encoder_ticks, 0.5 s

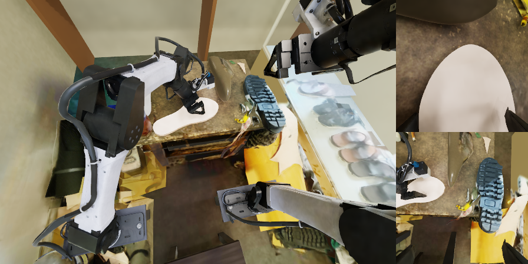R joints -12 77 99 -83 -6 -12, 279 -270 317, 49 0 -87, 4 -100 2, 92. L joints -30 141 113 -50 34 44, 401 -109 25, -11 -57 -82, -96 -14 23, 92. Camera 43 6 557, 39 -15 -91, -18 -98 9
1910,2926,3175,1098,1983,1907,92,1703,3647,3335,1477,2432,2545,92

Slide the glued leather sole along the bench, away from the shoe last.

1910,2926,3175,1098,1983,1907,92,1693,3571,3196,1492,2427,2571,92
